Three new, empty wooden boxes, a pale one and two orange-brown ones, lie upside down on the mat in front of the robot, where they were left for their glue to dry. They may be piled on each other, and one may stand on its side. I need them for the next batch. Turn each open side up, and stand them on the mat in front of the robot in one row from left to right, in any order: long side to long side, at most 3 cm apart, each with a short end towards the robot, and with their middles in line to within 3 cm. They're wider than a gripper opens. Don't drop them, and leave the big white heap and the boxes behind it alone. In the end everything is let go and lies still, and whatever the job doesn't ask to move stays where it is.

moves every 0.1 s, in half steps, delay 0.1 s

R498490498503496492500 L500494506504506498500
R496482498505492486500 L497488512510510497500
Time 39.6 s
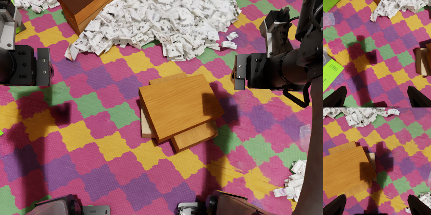C563 R564604325499589546600500501092 L441603321497588547600500506092

R487472491510484475500 L496482526519520493500
R481462487517478463500 L495474538527528490500
R474462476521476455500 L496472550533536488493
R472466468525476454500 L500472558535540488493
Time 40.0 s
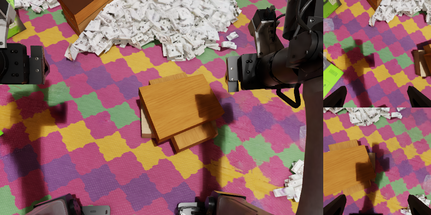C563 R560603325503588548599491510092 L439601323503585552600497500091

R471484464524480452500 L501474562537544489493
R470496468524482452500 L503476562539544489500
R468510470526484452500 L504480558539544487500
R468514470529490454500 L506484557539544487500
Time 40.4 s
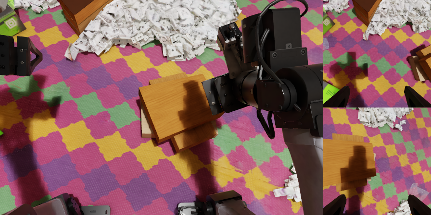C563 R548604317512581557589465531092 L436599332518575564598492482083

R489502483526500468500 L509486543531536490500
R491500485528504472500 L509490539531534492500
R487506485530506472500 L509492537531534490500
R479512480526500476500 L506496531527528492500
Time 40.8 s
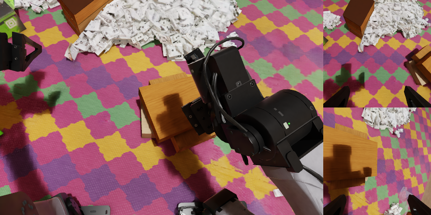C563 R542608313518575564579450536092 L436599337529567568595490469083

R481516479528502476500 L504496524521522493500
R488520477530504474500 L509492513514516495500
R484520477528502476500 L508488507512510497500
R486528475526502474500 L506492504508508497500
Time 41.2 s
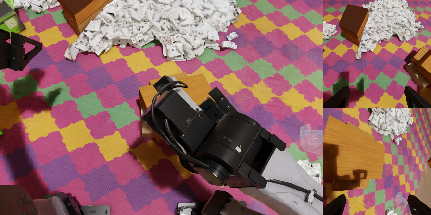C563 R532615308520567572568438539092 L436599340536562570592491461083

R486532477526502470500 L504494504508506497500
R486534477524498470500 L504496502506504496500
R485536479524498468500
R485536481526496468500
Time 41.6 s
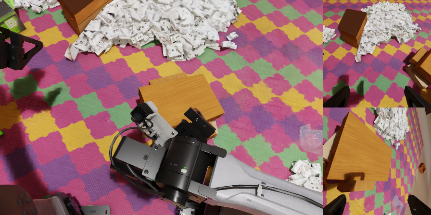C563 R524624303523558578556426539092 L436599340539559571591491459083

R485532483526494470500
R485534483526490468500
R483534483528488468500
R487528487526488470500
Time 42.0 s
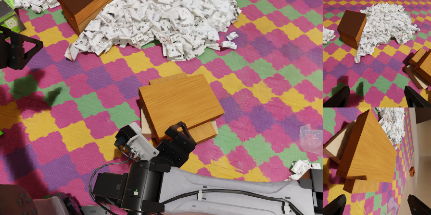C563 R518633299526550582544418537092 L437598340539558571590491458083

R487532489524486468500
R486528493524484472500
R484526493524482472500
R486524497522484478500
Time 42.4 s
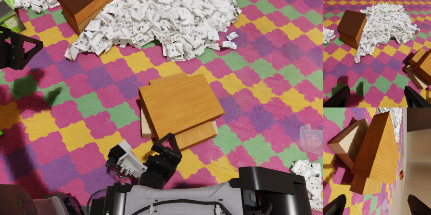C563 R515643295527540588525409533092 L437598340539558571590491458083

R488516501519488485500
R492512503517490487500
R494506504515490489500
R496502504513488489500
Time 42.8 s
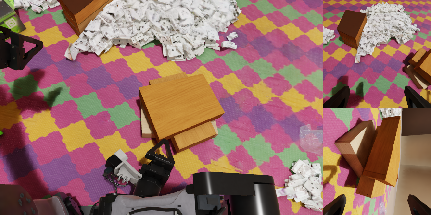C563 R513648294526535590520407530092 L437598340539558571590491458083

R496500504513490489500
R496498504513490487500
R496500502513490487500
R496498502511490487500
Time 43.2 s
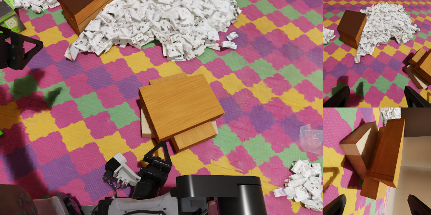C563 R512651294525533591518406529092 L437598340539558571590491458083

R498492504511490489500
R500488504511492489500
R502484504511492489500
R504484504509492489500
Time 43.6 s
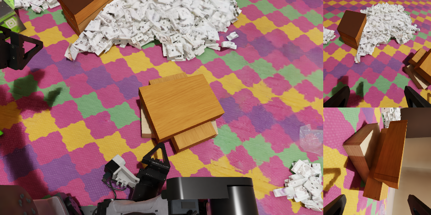C563 R511653293525532591517406529092 L437598340539558572590491458083

R504482506509492489500
R504480506509492489500
R502482504509494489500
R504484502507496490500
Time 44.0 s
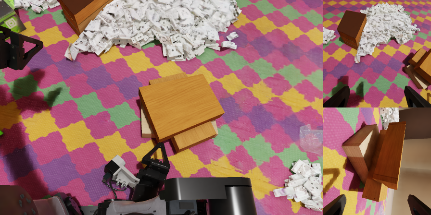C563 R511653294523530592516405527092 L437598340539558572590491458083

R506488502503498490500
R506492502500500494500
R504496500
hold
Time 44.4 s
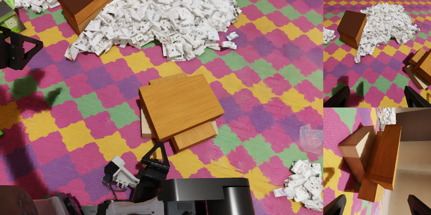C563 R511651294522527594512404525092 L437598340539558572590491458083

hold
hold
hold
R505502514504500500500
R508502529506500498500
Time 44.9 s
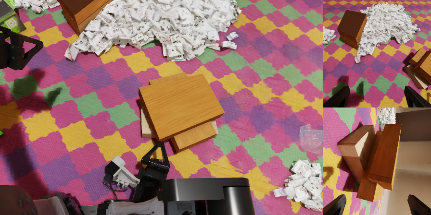C563 R511651294523527594511404525092 L437598340539558572590491458083

R511502547512500499500
R508502561516498501500
R500498562518496505492
R494494558518494507492
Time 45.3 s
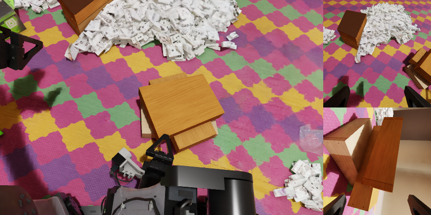C563 R516652301527521594505402521091 L437598340539558572590491458083

R483492545517492509490
R477492534515492509494
R470492524513494509460
R471490516511496511460
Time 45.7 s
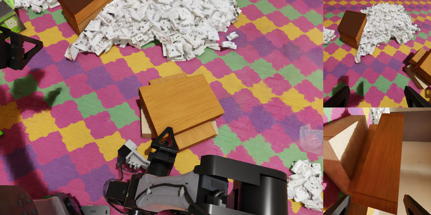C563 R518652307525517595503401517071 L437598340539558572590491458083

R473488512509498513460
R481496507503500514460
R486498505503500516461
R486498505503500516461
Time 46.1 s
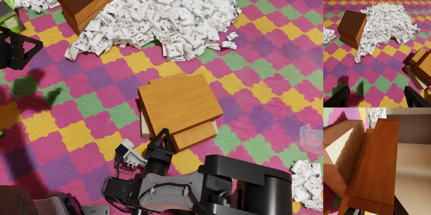C563 R516651308523513596501401514040 L437598340539558572590491458083

R488498505503500516461
R490476503501500514490
R492452503501500514490
R496426502497500516490
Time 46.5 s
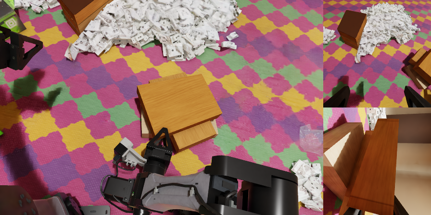C563 R516650308522515596505401514040 L437598340539558572590491458083

R498406504493498516490
R500394504491498513490
R504390506489496511490
R504392506487496509490
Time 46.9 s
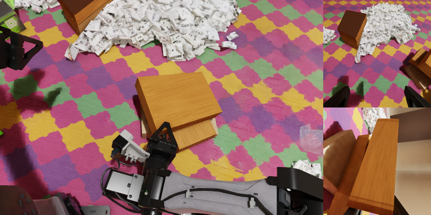C563 R515639308518525595520404521040 L437598340539558572590491458083

R503398508485494507490
R499396510483494511490
R495396514481494513490
R493404514483494515490
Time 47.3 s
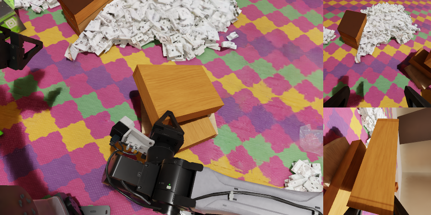C563 R515625310513536593528409531040 L437598340539558572590491458083

R489406515481492519490
R485406517478492524490
R485418515482492523490
R479418519482492527490
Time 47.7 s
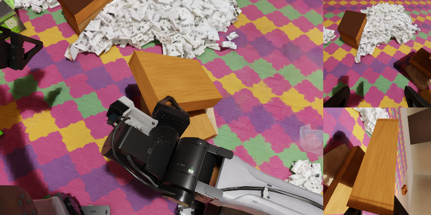C563 R514612312507548588537417542040 L437598340539558572590491458083

R472426522476490528490
R464426531471490534490
R455428537471488540490
R449442536469486542490
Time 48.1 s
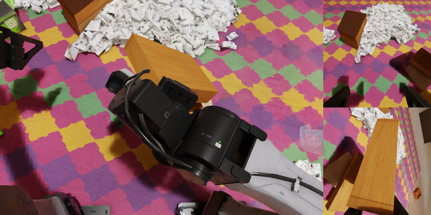C563 R512602317498559581548430552040 L437598340539558572590491458083

R445448534469484544490
R439452536469482546490
R437454538470480548490
R435456539472480550490
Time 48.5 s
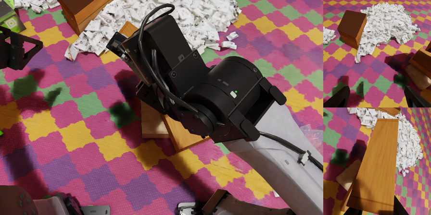C563 R509597323486572568558449564040 L437598340539558572590491458083

R433458539472480552490
R433462541474480554490
R433464543474480556490
R435468541474480558490
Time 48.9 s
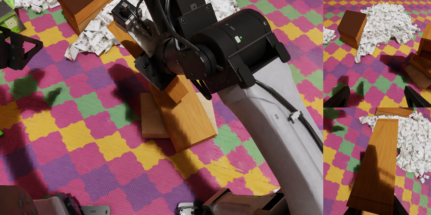C563 R506596331471579554563473572040 L437598340539558572590491458083

R435468541476480558490
R435470539476480560490
R437470540476480560490
R441476540475482562490 L518510501
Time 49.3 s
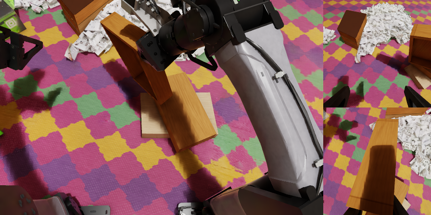C563 R503598338455580540565498576040 L437598340539558572590491458083

R447482540475482564490 L536520501
R455488535477482563490 L554534502
R462492531480482561490 L566536509506502504500
R462490525486484555490 L551528516508500507500
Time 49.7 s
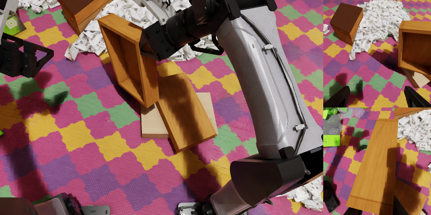C563 R502603343440575527562523575040 L443604338540560569590487458083

R466502524484482553490 L543530521510498507500
R468504524486482553490 L536530525512496507500
R472504526488482551490 L539532521510496505500
R470494522495484544490 L522512522512496505500
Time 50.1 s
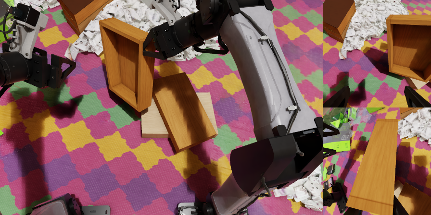C563 R503610346428567517557543570040 L453614337541562567590486458083

R469490516499484540490 L514504525514496505500
R467488512501484538490 L512504523514496505500
R471492512501484538490 L517508519512500505500
R473494512501486536490 L517504517512500505500
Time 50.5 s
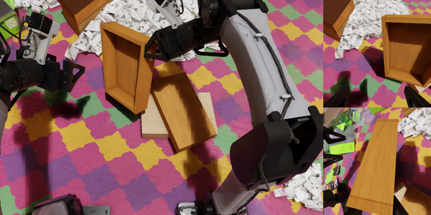C563 R503613347424564514553549569040 L455618338540561568590487459083

R473492512502486534490 L513498519512500505500
R473488512502486532490 L513498517512500505500
R473486512502486532490 L513498515512500505500
R473486510502488532490 L513498515512500505500
